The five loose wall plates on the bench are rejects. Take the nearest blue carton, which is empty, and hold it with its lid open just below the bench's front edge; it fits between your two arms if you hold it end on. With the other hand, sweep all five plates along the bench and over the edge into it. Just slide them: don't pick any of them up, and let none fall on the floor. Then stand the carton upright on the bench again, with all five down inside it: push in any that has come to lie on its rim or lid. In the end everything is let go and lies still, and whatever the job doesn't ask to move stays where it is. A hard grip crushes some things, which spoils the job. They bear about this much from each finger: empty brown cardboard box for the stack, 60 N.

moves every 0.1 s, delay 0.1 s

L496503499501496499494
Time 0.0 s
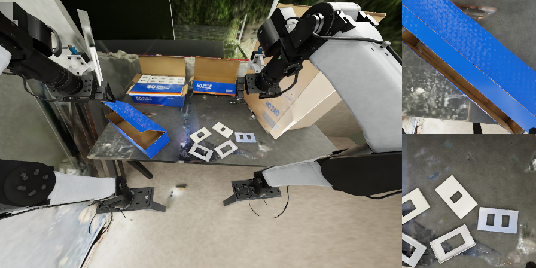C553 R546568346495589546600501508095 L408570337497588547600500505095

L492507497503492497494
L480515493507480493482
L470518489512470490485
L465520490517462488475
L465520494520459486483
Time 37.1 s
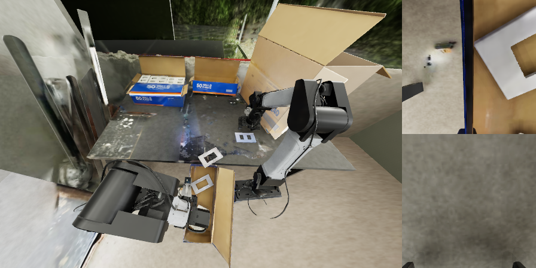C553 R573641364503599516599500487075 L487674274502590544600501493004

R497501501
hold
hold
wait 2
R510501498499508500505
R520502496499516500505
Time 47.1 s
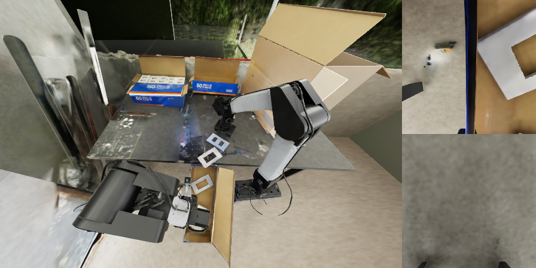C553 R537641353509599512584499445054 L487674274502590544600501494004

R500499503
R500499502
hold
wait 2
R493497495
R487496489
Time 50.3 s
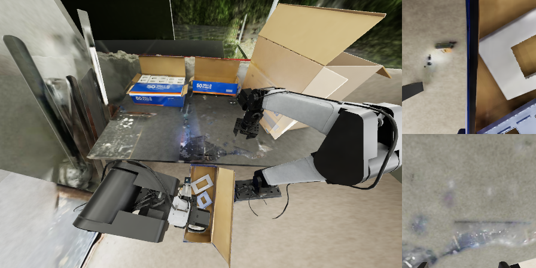C553 R560619339504600505596497472054 L487674274502590544600501494004

R523492508492467505500
R505495498494476505500
R497496495496484505500
R493498494497490505500
R493498495498494504500
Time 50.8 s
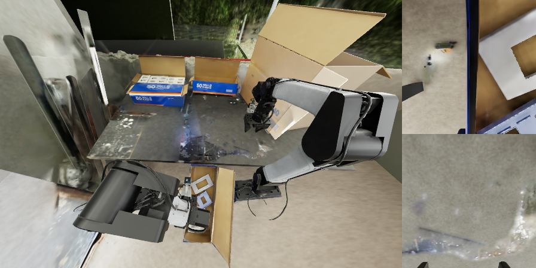C553 R567617342503600500600497497054 L487674274502590544600501494004

R493498496499496504500
R494498497499497504500
R495498497499497503500
R496498498
R498499499
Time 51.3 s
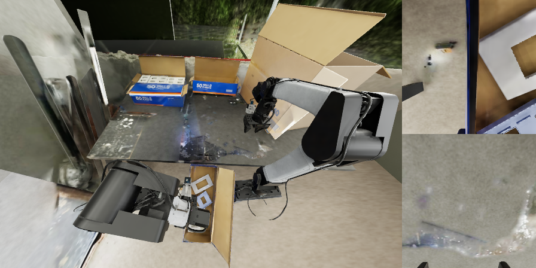C553 R566617341501600498600499501054 L487674274502590544600501494004

hold
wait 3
L499495496498501500497
L498490492496501500497
L493477482491500501497
L489464472487500500497
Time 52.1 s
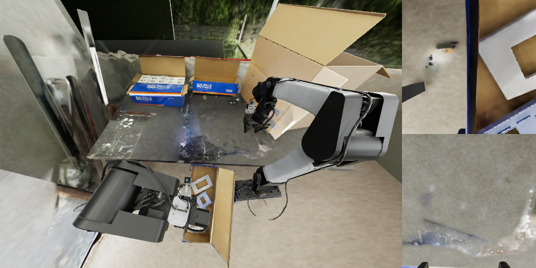C553 R566617341500600498600500501054 L485673273500591542600503493004

L488452465483499499497
L488448461481500499497
L490442465481500500497
L489436470481501501497
L491429474480502501497
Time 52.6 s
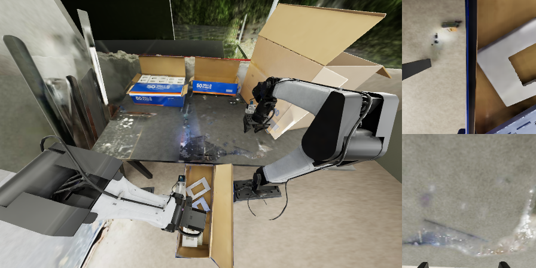C553 R566617341500600498600500501054 L480654266499596527600502496004

L495423478480503500497
L498422481479503500496
L501422482479504499496
L503434497481504497496
L504446509482506496496
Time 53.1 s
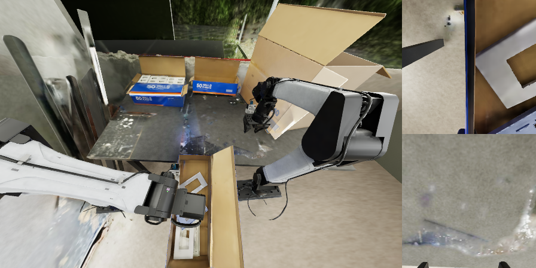C553 R566617341500600498600500501054 L477626269495599516600505502004

L504468525482510496497
L509482537483513495497
L518489546485515491497
L527491551487518488497
L534492556488519485497
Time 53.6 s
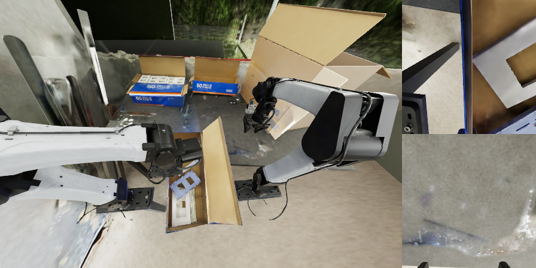C553 R566617341500600498600500501054 L468620294483598507598516511004

L538492561490519483497
L539492566493519481497
L540492568495518480497
L540492571496518480497
L541492575498517480497
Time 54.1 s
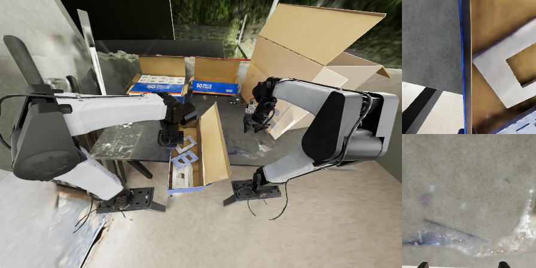C553 R566617341500600498600500501054 L466621324482598500598518508004

L539493576498516480497
L536492575498515481497
L535493574499515482497
L535493572499514482497
L537502549499514483497
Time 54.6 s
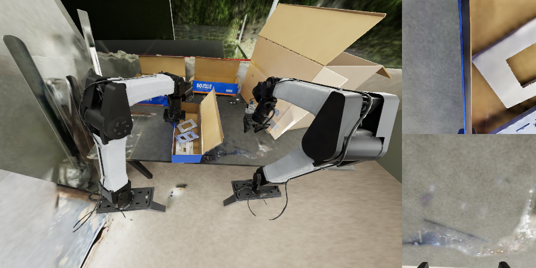C553 R566617341500600498600500501054 L466622358485599500599515505004

L537510527499513483497
L538515505498513484497
L539517503500512484497
L540519502500512485497
L542519503501512484497
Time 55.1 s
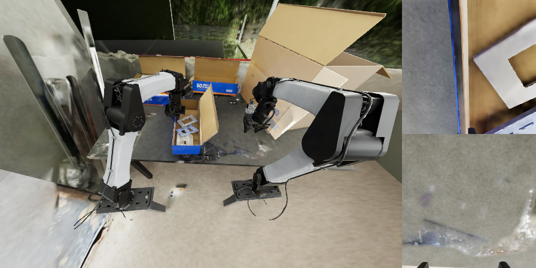C553 R566617341500600498600500501054 L464626364486599498599514504004

L542515503501512485496
L542514503501512485496
L542513503501512486534
L542513503501512486534
L543511504501511486524
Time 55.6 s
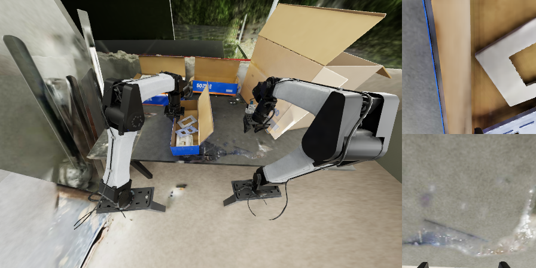C553 R566617341500600498600500501054 L464629364486599496599514503036

L544505505503511485500
L540501505503509485500
L532499505502506486500
L525499504501503487500
L521483502500501489500
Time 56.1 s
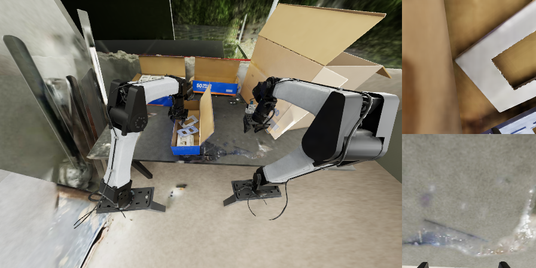C553 R566617341500600498600500501054 L470631365491600500599509495037

L517468500500500491500
L506445496499500493500
L492431489497499496500
L466434476495499499500
L445442466493499500500
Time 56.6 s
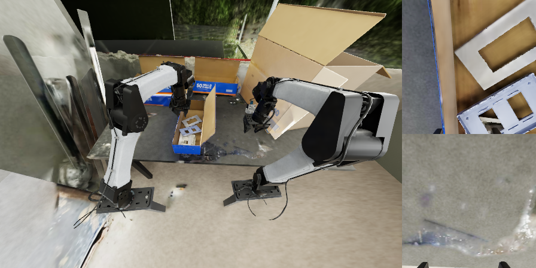C553 R566617341500600498600500501054 L475612368501600507600499492037

L438459463491498502500
L447463470494497501500
L470475478496499500500
L486486482496500500500
L493493485496500500500
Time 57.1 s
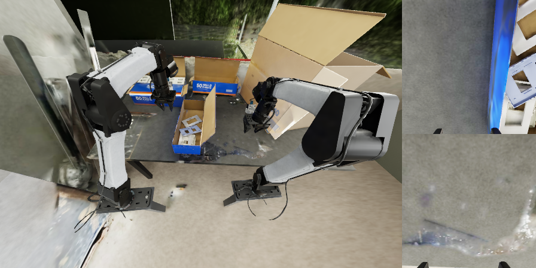C553 R566617341500600498600500501054 L458602362499600502600501493037

L494493487497499500500
L494493488497498500500
L494492488498498500500
L495492489
L496492491
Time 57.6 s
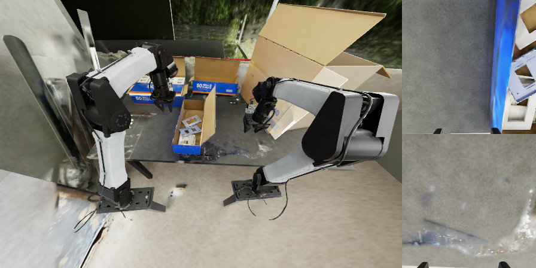C553 R566617341500600498600500501054 L458601360499600501600501492037

L497495494
L498499496
L498501496497498500500
L498501497497498500500
L498501497497499501500
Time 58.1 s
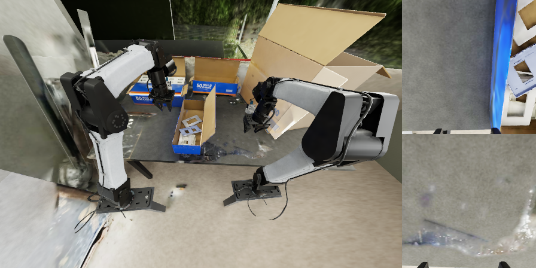C553 R566617341500600498600500501054 L458600360500600502600500493037

L497501497
L497501497
L497502496497499501500
L497503495497499501500
L497504495496500501500
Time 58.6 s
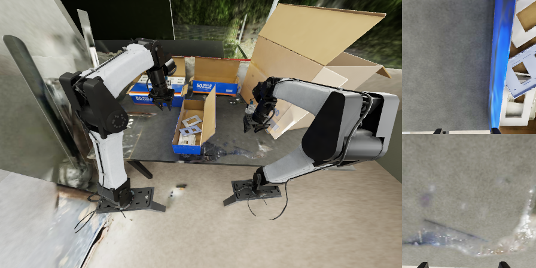C553 R566617341500600498600500501054 L458599360500600503600500494037

L498504494496500501500
L498504494496500501500
L499503494497500501500
L499503494497500501500
L499502494497500501500
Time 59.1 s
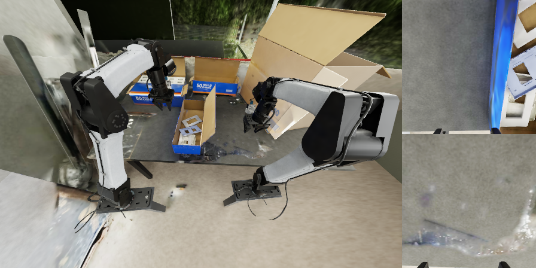C553 R566617341500600498600500501054 L457599360500600502600500494037

L499502494497500501500
L499502494497500501500
L498502494497500501500
L498502494497500501500
L498502494497500501500
L499501494
L499501494
L498500495
L499500495
L499500495
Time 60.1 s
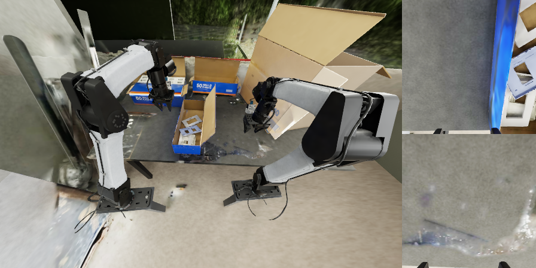C553 R566617341500600498600500501054 L457600360500600502600500494037

L499499495
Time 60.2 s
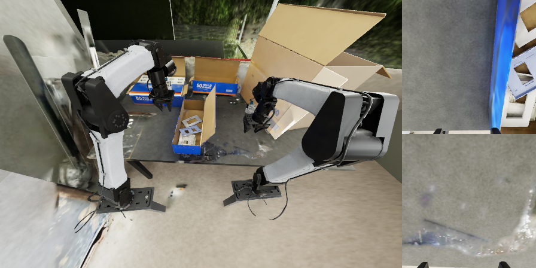C553 R566617341500600498600500501054 L457600360500600501600500494037

done
